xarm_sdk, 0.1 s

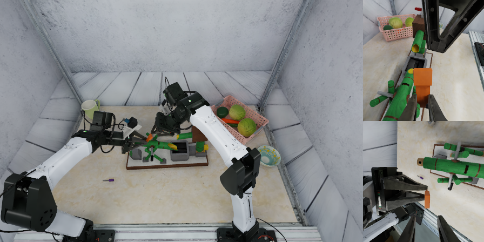R 327 35 280, 5 66 -75, 14 -75 -65, 28. L 324 90 225, 18 -89 -43, -97 -24 7, 17. Camera -127 -64 881, 65 0 -76, -1 -100 0
right.set_servo_cartesian([326.6, 34.6, 279.5, -139.3, -7.5, 4.5])
right.set_gripper_position(260)
left.set_servo_cartesian([324.3, 90.4, 225.2, 170.3, -64.3, -67.6])
left.set_gripper_position(153)

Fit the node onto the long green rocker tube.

right.set_servo_cartesian([331.6, 45.2, 265.1, -140.3, -7.4, 3.9])
right.set_gripper_position(261)
left.set_servo_cartesian([324.6, 90.6, 225.0, 170.5, -64.2, -67.7])
left.set_gripper_position(0)
